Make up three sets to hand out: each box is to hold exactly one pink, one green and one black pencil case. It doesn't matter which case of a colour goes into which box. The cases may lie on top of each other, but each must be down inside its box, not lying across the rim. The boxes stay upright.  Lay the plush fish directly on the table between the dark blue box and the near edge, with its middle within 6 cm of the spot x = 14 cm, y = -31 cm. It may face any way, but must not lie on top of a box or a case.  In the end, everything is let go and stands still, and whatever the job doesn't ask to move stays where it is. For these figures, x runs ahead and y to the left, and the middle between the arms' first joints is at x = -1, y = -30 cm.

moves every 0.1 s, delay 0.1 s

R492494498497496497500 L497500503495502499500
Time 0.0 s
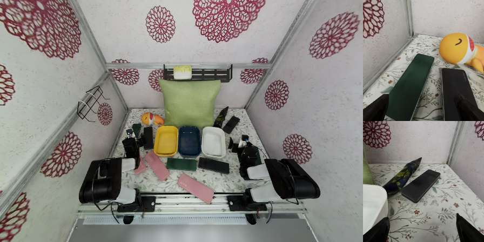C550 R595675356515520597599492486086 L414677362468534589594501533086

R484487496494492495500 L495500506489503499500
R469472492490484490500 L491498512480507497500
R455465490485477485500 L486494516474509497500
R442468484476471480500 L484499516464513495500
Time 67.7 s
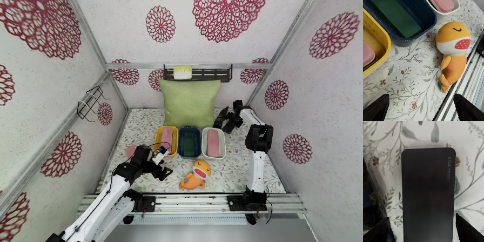C550 R605693407514593533576512436085 L474671307563573526567465435085

R501505500 L425514517480457517500
L431512516480457516500
R499498501 L435510517481457515500
L436507518483455515500
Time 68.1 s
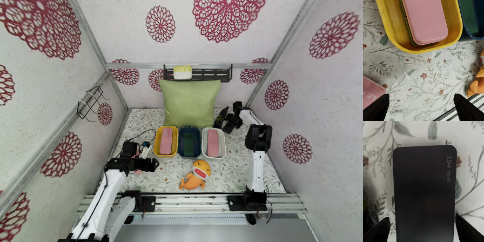C550 R605696407514594532575511435085 L452674313537587533592470477085

L435507519483453515500
L435506519484452515500
L438508518485454515500
L443510515487457514500
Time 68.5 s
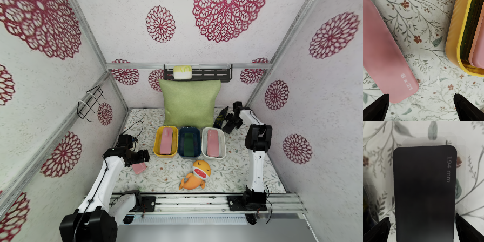C550 R605696407514594532575511435085 L434677320511596527596483522085

L456511510490465512500
L467512507493471510500
L478507504496480507500
L485503503498487506500
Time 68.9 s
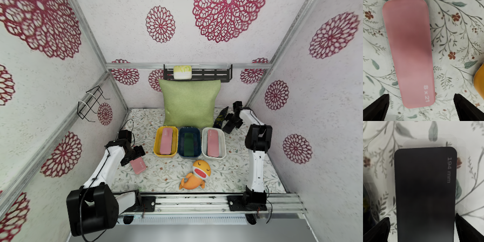C550 R605695407514594533575512435085 L424681323495598517586496551085

L489499503500491504500
L491499503500494503500
L492499502499495503500
L492499502499496503500
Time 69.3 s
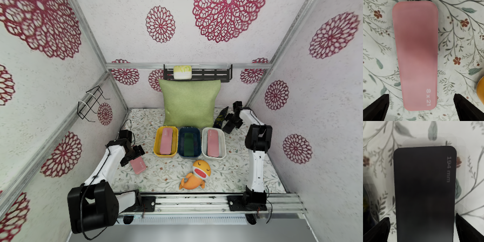C550 R605696407514594532575511435085 L422681323492598516583498556085

L493500501499496502500
L495500500499497502500
L497500499
hold
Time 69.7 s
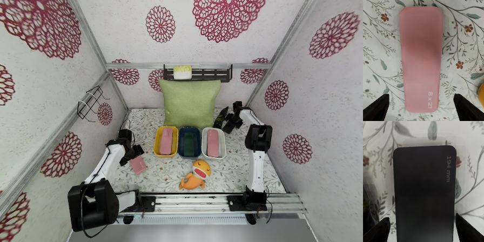C550 R605696407514594532575511435085 L421681324489598515581500559085

hold
hold
hold
R500502500 L499508502
R500503500 L498516504
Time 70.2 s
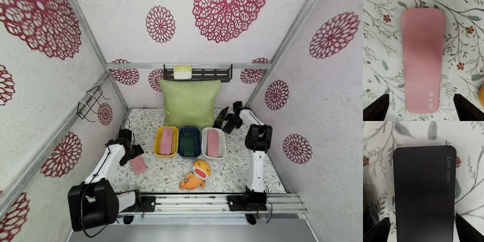C550 R605696407514594532575511435085 L420681324488598515580500560085

R500503500 L496527506
R500503500 L494535506
R500503500 L495536504
R500503500 L497532504
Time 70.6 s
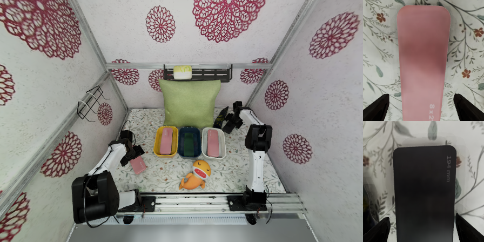C550 R605696407514594532575511435085 L419688325488598513579501561085

R500503500500500500460 L499525504503503500500
R500503500500500500460 L500522502502503500500
R500503499500500500460 L500516501
R500503499500500500460 L501511499
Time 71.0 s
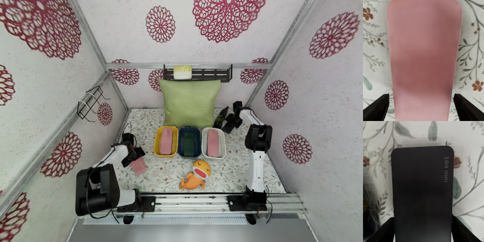C550 R605696407514594532575511435070 L418695327488598515579500561085

R500493498500500500460 L501507498
R500483496 L502506496
R500465494 L502506494
R500447491 L502507493
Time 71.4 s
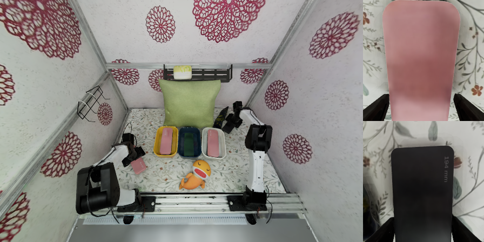C550 R605695407513594532575511435070 L418696328488598516580500560085

R497428487500497500490 L502505494
R493415484502494500490 L502503497
R478416468501489500490
R465421453501486499490
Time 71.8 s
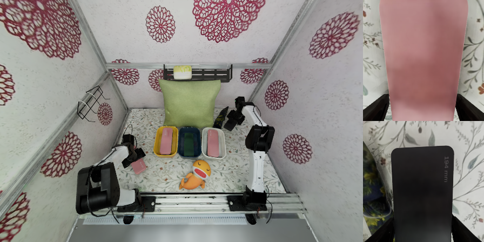C550 R605682405513594531577511437070 L418697326488598515581501559085

R451439442500484499490
R439457440501482500490
R434474443501482500490
R436483449503483500490
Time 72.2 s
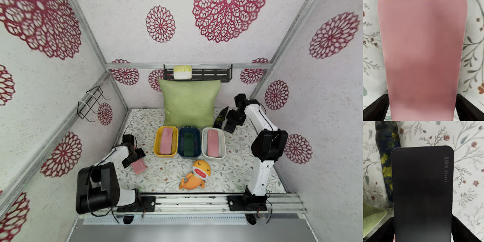C550 R590667386509595530586508449070 L418698326489598515581500559085

R435484458505484500490
R433482462506485501490
R430480469506486501490
R429481472505488501490
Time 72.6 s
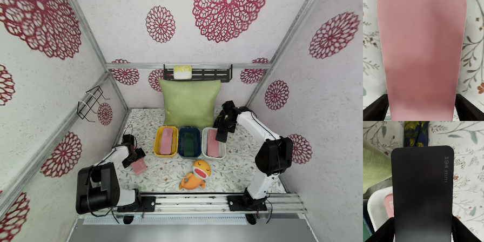C550 R571666372503595530593508465070 L419698326489598515581500559085

R428483478505489501490
R428485480504490500490
R428486486503490500490
R427489492503490500490
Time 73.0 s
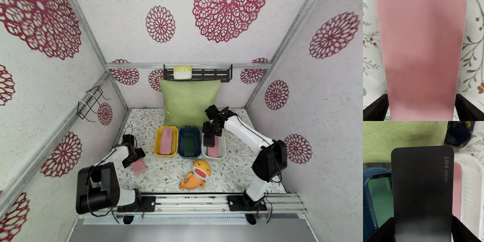C550 R541664362496595532598510485070 L419698326489598515581500559085

R437500495502492499490
R448508494501494499490
R464510497
R472508501
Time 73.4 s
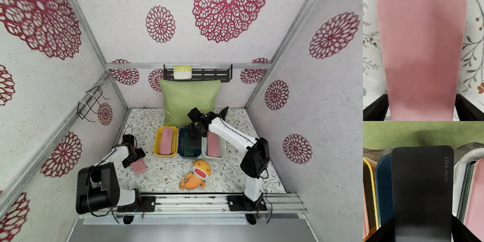C550 R521665360491594533599510497070 L419698326489598515581500559085

R478509505504502501490
R479512506505502502490
R484517506505502502490
R489524505503502501490
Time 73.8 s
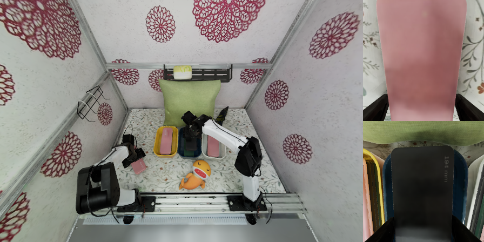C550 R512670359490594533599511499070 L419698326489598515581500559085

R494529505
R495530505
R496529504
R497529503
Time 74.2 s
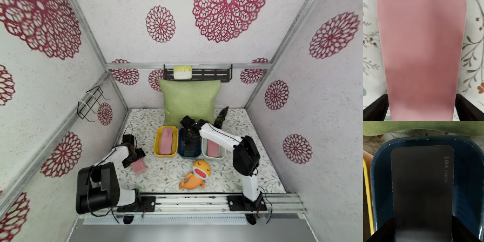C550 R511680359490594533599511498070 L419698326489598515581500559085

R499526501502501499490
R500523500501501498490
R499514501
R498506501
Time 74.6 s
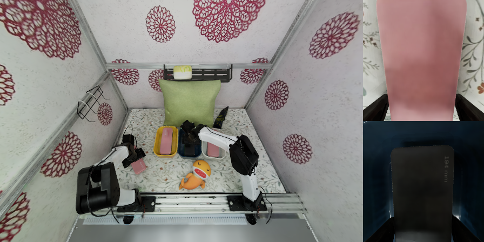C550 R512689359491594532599510498070 L419698326489598515581500559085

R499503500
R500502500
R500502499
R500502499
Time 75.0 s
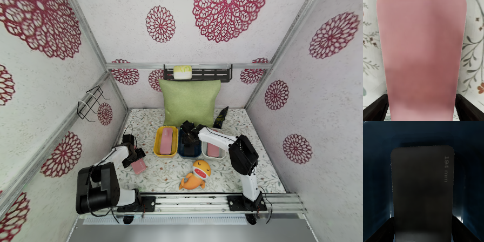C550 R511689359491594533599511498070 L419698326489598515581500559085

R500502499
R501502499
hold
R501502500
R501502500
hold
R501502500
R501502500499500499516 L499500500500500500460
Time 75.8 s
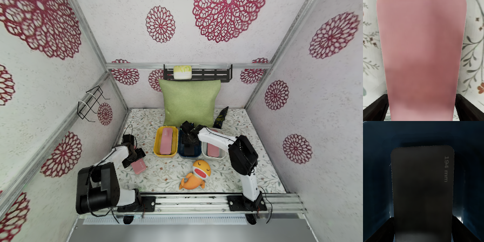C550 R511689359492594534599510497070 L419698326489598515581500559085

R501501500499500499516 L500500500500500500460
R502491500499500499514 L500500500500500500460
R501476500 L500500500500500500460
R503450500 L500490500500500500460
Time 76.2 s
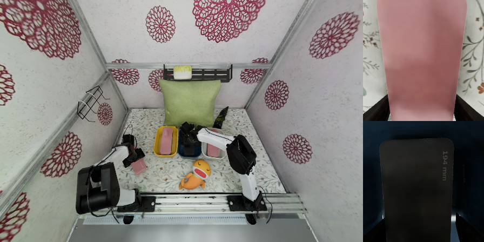C550 R512692358495595532600507497085 L419698326489598515581500559076

R508434499502499502500 L500479500
R529426492 L500461501
R547421485501498501500 L499446504502501500490
R566430478 L511437507502506500490
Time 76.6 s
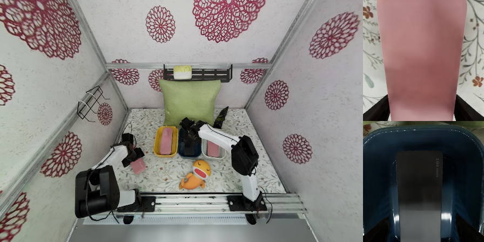C550 R514679358495595532600506497085 L418692326489598515581500559076

R577446473499497499500 L525437505499510500490
R580468467497495498500 L547449506497514499490
R577477467497494498500 L562461508496515499490
R575482467498493499500 L570477509495513499490
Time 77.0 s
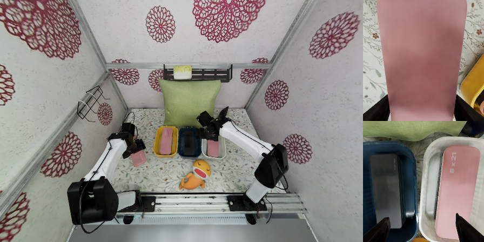C550 R539664351499595532600503495085 L428672332491597521588498548076

R573481468499493500500 L571487513495511500490
R572481468500492501500 L570495517496509501490
R571482468500491501500 L569497520498508501490
R564485469500491501500 L568497523500508501490
